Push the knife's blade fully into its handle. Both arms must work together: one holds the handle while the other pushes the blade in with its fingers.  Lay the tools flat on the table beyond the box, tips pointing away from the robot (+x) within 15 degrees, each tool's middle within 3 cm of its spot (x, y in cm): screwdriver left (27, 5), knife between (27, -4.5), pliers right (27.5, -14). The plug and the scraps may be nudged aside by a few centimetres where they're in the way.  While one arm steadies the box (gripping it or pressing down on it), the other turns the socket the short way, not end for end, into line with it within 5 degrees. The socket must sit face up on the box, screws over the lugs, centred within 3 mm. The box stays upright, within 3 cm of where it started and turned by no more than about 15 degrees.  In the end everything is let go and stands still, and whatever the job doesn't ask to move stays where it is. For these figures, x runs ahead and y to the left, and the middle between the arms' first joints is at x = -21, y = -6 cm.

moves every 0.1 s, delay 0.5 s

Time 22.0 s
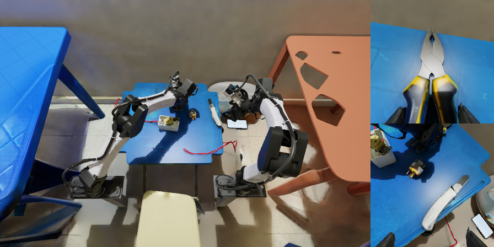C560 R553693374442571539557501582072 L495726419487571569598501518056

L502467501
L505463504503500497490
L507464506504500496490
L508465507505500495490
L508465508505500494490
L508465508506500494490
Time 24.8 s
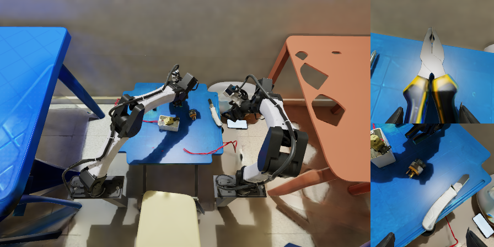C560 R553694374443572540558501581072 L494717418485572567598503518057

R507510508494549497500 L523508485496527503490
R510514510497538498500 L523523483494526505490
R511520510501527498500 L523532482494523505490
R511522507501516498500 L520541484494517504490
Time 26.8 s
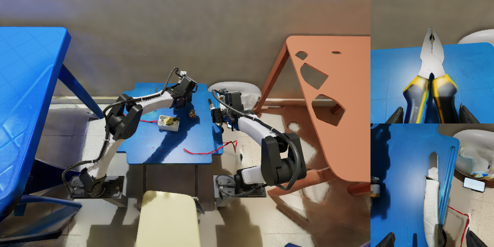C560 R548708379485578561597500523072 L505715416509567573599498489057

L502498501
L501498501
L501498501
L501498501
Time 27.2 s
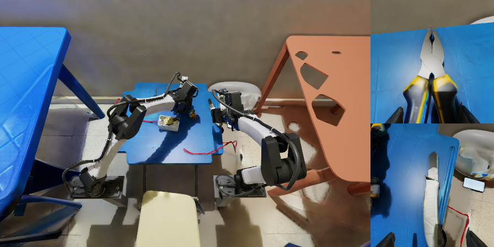C560 R548708379485578561597500523072 L506725413508572569599502487057

L501498501
L501498501
L501498501
L501498501
L501498501
L501498501
R499503503 L501497501500500500526
R499507505 L501497501500500500526
R498516509 L501491501501500499517
R498522511 L499488500501500499500
R498529510 L499473501503500497500
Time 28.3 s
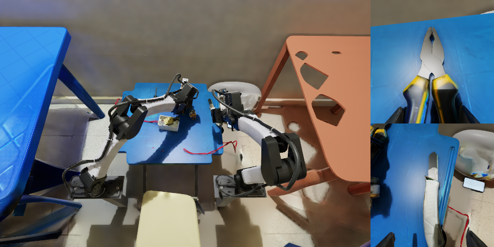C560 R548708379485578561597500523072 L506726413509572569599501486057

R499531509498501499500 L501456502506500495500
R500529504 L493447500507501494500
R501526500 L483447498507503494500
R502524497498501499493 L465465487503507498500
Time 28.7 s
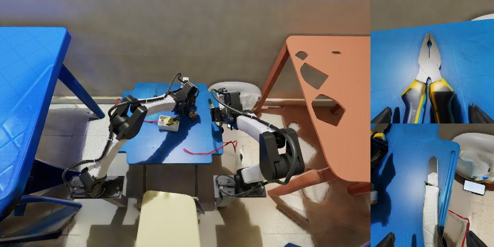C560 R547710382485577562597500523072 L507725413510571569599500486081

R502524497498501499493 L452484479499511502500
R502522495498500499494 L435495473497516506500
R503518495 L428496468497519506500
R503512495 L426493463497523506500
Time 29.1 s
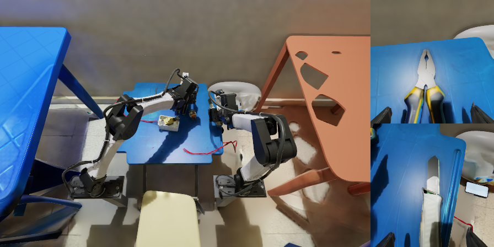C560 R546719386485577563597500523072 L508713414515566573599495484081

R502507497 L428491461498525505500
R502506497 L431492459498527505500
R502505497 L433494457498528504500
R502505497498500499486 L435497455497529504495
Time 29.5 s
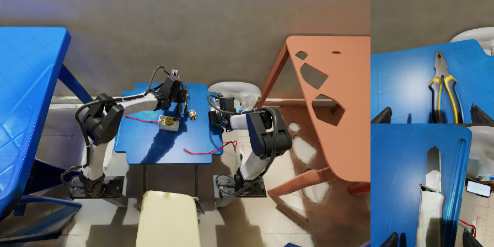C560 R546725387485577562597500523064 L494704408524565572596494474081

R502505497498500499486 L436497453498530504495
R502504497498500499463 L440497454499530503500
R502503497499500499469 L444495455500531502500
R502502497499500499485 L456496461501529500500
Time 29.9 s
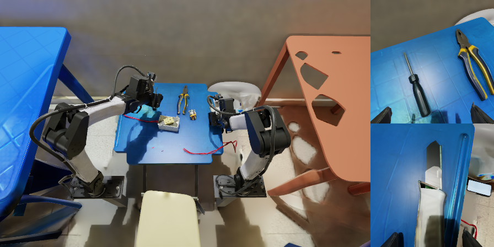C560 R546727386485577562597500523064 L467698397535567566590497456081

R502502497499500499485 L465493470504527499500
R502497497499500499485 L478487482508522498500
R502493498 L485486490509518499500
R502483498 L495492494507512498500
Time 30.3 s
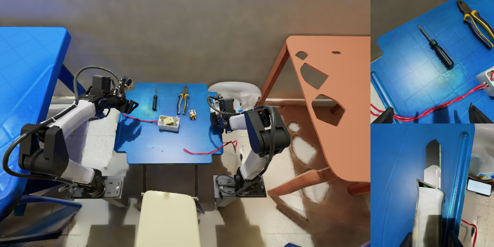C560 R546727386486577562597500523035 L441695384544573552579496439077

R501473501 L500496498505508498500
R500470505 L502499498502505498500
R499467511505501501490 L501500498500502498500
R498469515507501501490 L500501498
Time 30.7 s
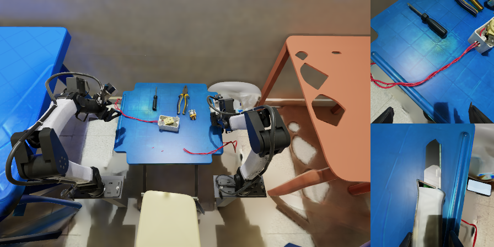C560 R546727386486577562597500523035 L428694374553574540565494424077

R498470518509500502490 L500502498499500497500
R497474518509500502490 L500502498
R497476516508500502490 L501503498
R497476516508500502490 L501503498
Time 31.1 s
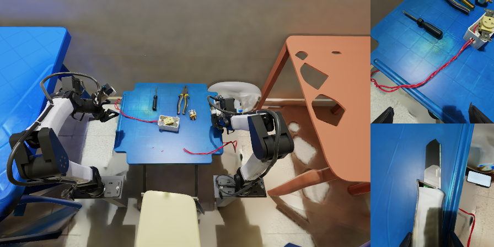C560 R547726381487582555597500523035 L427692374556572540559499419077

R497476516508500502490 L500504498
R498479514507500501490 L500504498
R499486509504500501490 L500503498
R500494504 L500503498
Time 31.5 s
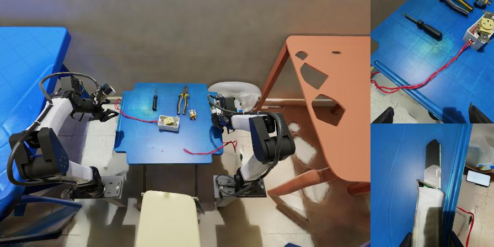C560 R547724381487582555597500523035 L427692374558571540558499419077

R500498502 L500503498
L500503498
L500503498
L500503498
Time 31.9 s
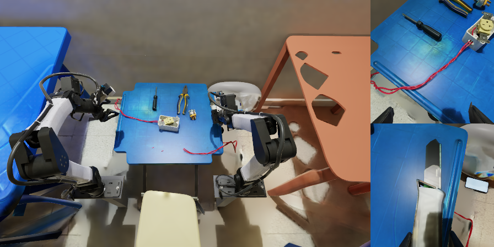C560 R547719385486579560597500523035 L427692374558571540558498419077

L500502499
hold
hold
hold
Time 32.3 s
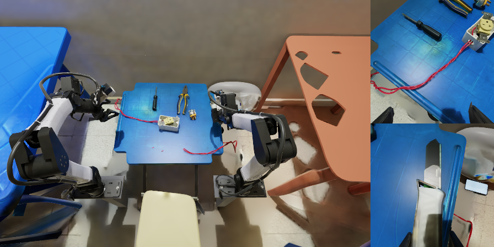C560 R546718386486578561597500523035 L427692373558571540558498419077

R500494499 L504501506499498499492
R500488499 L509502513499496498492
R496478502 L516504529497489495480
R492472506503498500490 L524507539495484492484
R478478510503491500490 L528510546492478490475
R465487513502483500490 L529511550489473488481
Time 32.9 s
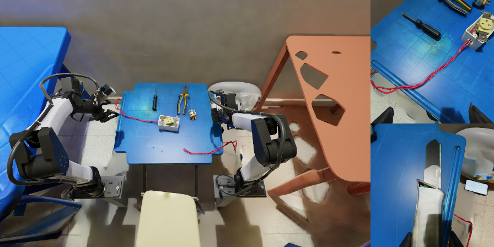C560 R546718385486578560597500523035 L427693373558571540558498419075

R449498515500474500490 L528510554488471488473
R437509516497468500490 L527506559489469488482
R425514516496462499490 L527502561493468488474
R419513517497459500490 L528502559494468488482
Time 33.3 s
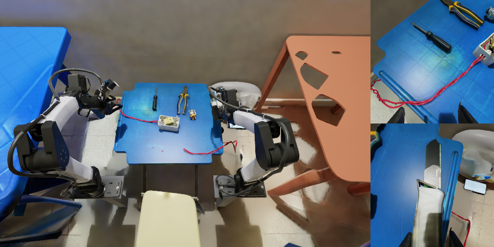C560 R546712386486578560597499524035 L432694384558567547565497424049

R420511517498459501490 L530509547495476491500
R424511515499460501490 L531514540497483495500
R435511510499465501490 L529514530500489498500
R443511507499469501490 L527511525502493500500
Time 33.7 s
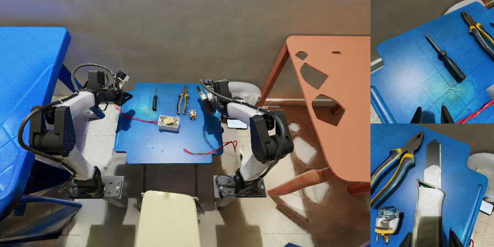C560 R531708394472577557589498546035 L442701401554565553580482442010

R457511502499476501490 L522504520503495500500
R467511500499481502490 L517499518504496500500
R480512496498487502490 L512492515505496500500
R487513494497492501490 L508489514505497501500
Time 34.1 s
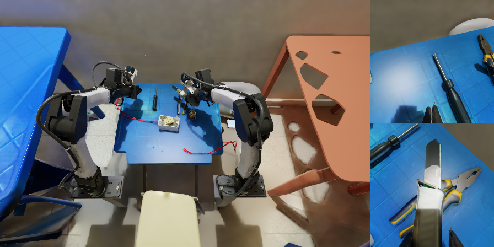C560 R507709402454578542565498576035 L452708413548565559587472460000

R491514493496495501490 L507487512505497501500
R492514493496496501490 L507487512505498501500
R493515493496496501490 L507487512505498501500
R493515493496496501490 L507487511505498500500
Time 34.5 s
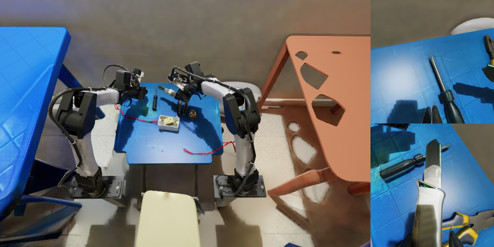C560 R495708405446578532548497588035 L457715416546566559588471463000

R494513493496497500490 L506489509504499500500
R496507495498498500490 L503495505
R498502498 L501498503
hold
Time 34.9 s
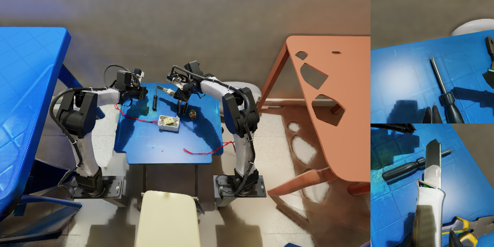C560 R494708405444577531545497589035 L457715417545566560589471464000

hold
hold
hold
hold
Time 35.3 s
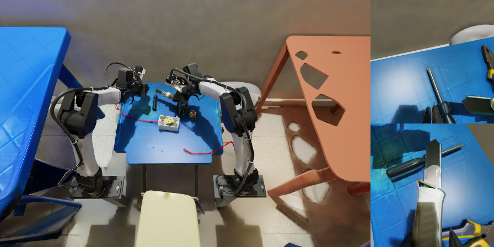C560 R493712403443578526542500591035 L459711419545564563589473464000

L503500501
L507500501500502500500
L511500501500503500500
L514501501500504500500
L516502498499504500500
L517503494499505500500
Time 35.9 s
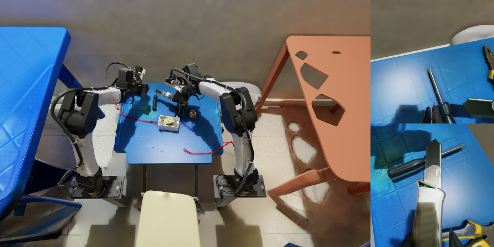C560 R492711403443578526542500591035 L459712420545564563589473464000

L518502491499505501500
L518502490499505501500
L518502490499505500500
L518502489499505500500
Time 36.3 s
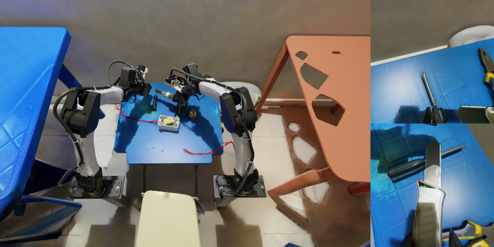C560 R492711403443578526542500591035 L463711421546563563588473462000

L523502486499507500500
L528502484498508499500
L528501483498509499500
L528501483498509498500
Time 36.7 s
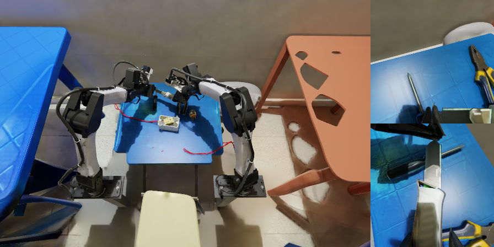C560 R492711403443578526542500591035 L468711419548563561587474459000

L528501482498509498500
L528501482498510498500
L526501483498509498500
L524501484498509498500
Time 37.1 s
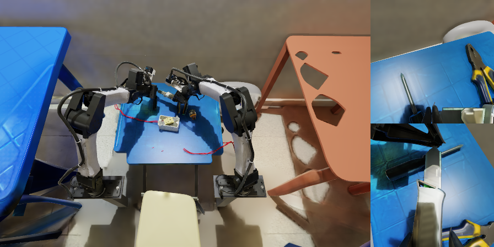C560 R493711404443578527542500591035 L471712418548564561587475457000

L519501486498508498500
L518501487498508498500
R499500499 L518501487498508498500
L518501487498508498500
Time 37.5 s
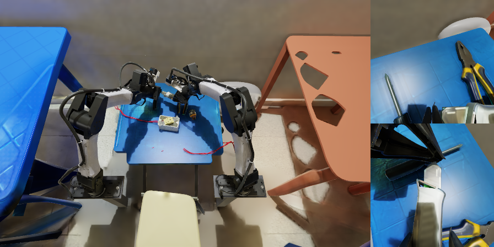C560 R493711404444578527543500590035 L476712415550564559585476454000

R499500499 L513501489498506498500
R499500499 L508501492498505498500
L500501496498504498500
L494501499498502497500
L487501503498500497500
L480501506498499498500
L479501507498498498500
L478501508499497499500
L481502507499497500500
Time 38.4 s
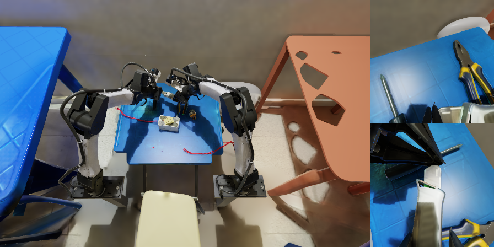C560 R493712404444578527543500590035 L477712415550564559585476453000

L484502505
L486502504
L487502504
L486502504
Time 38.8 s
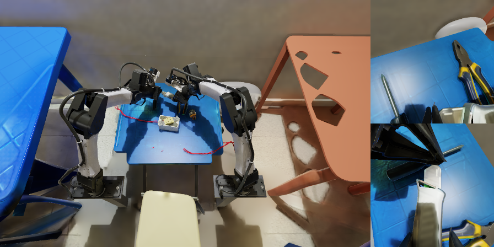C560 R492711403443578526542500591035 L476711415552563557584473453000

L486502504
L488501504
L493501502
L498501500
hold
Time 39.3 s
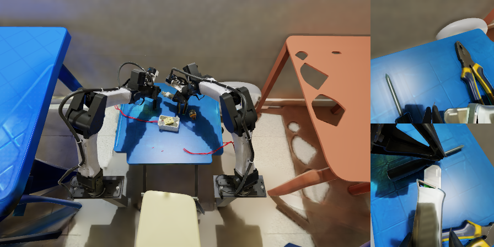C560 R492711403443578526542500591035 L475711416552563558584473454000

hold
L497496496
L493492492
R499501501500504500490 L484481484
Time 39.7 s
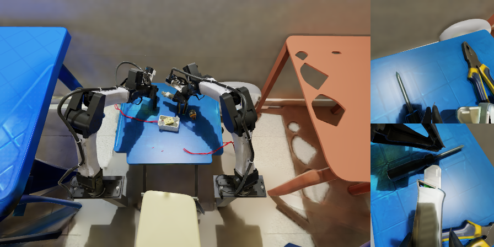C560 R492711403443578526542500591035 L472712417551564558585473456000

R498501502500507500490 L477470476
R497503501499514500490 L468460468503503501514
R497504501497521500490 L464457463505506502509
R497503504497530500490 L459467456506512505521
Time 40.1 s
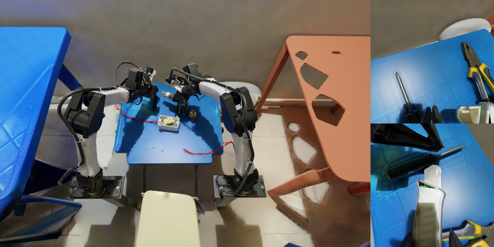C560 R492711403443578526542500591035 L471712417551564558585473455000

R496499508498538500490 L457477453507518507515
R498497511499544500490 L457484450507522509525
R499497512499548500490 L458486449508524510517
R503498514500547501490 L461485450510526510525
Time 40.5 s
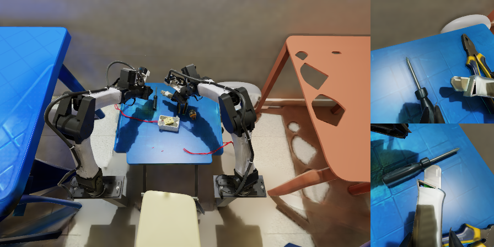C560 R491713404445577531548499588035 L463705410550566556586473456007

R504498518501545501490 L462484451512526509518
R506498519502542501490 L467485457512525508519
R506497518503539501490 L473488462512523508512
R505495516504535501490 L483490473511520506510
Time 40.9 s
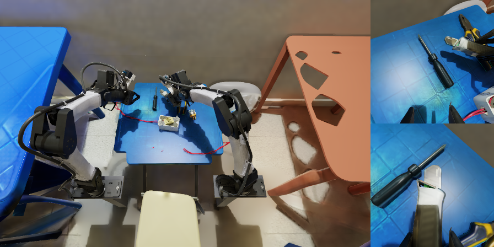C560 R486715404458579545572499569035 L446699395552569550581479445037

R504494515505533501490 L489491481510516504505
R503499515505526501490 L496492489509511502500
R501504515505521501490 L500490495508507501500
R503511512504514500490 L503491497506504500500
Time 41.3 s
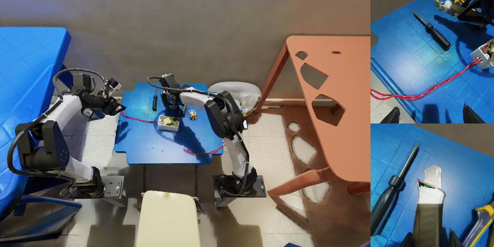C560 R484717406479580556593499537035 L431695379555573541570487430067

R504515509504509500490 L503493497504502500500
R504513507504506500490 L503493497503501499500
R505512505503505499490 L503494497
R508516501501504497490 L503496497
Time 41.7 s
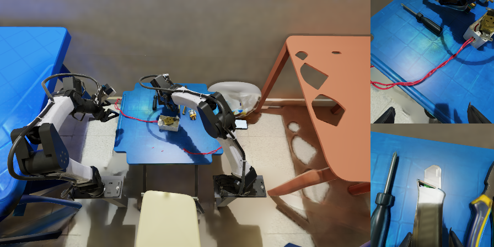C560 R483718408494580560599498512035 L426695374557573537560494420074

R509519500500504497490 L502500497
R509515499500504496490 L501502498
R508511499500504497490 L500503498
R508507500501503497490 L500502499
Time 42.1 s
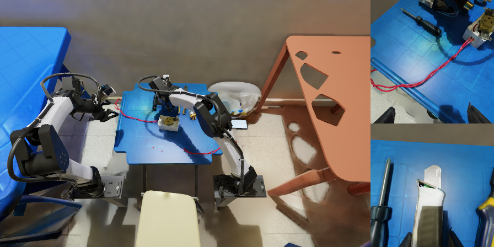C560 R482722410496578562600501505035 L427693374557572538558497419074

R507506500501503497490
R507505500501503497490
R507505500501503497490
R507505500500503497490
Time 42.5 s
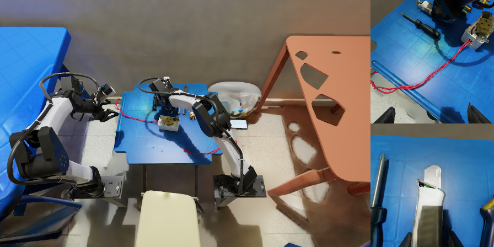C560 R482725410497578562600501504035 L427692373558571539558497418074

R505505500
R503503500
hold
R500498500
